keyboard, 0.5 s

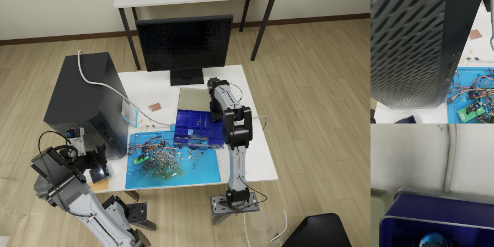R 149 877 581, 11 99 0, 6 -1 -100, 31. L -361 633 301, -7 55 83, 100 0 9, 92. Camera 931, -2 85 53, 100 3 0

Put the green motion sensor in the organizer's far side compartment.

R> x19
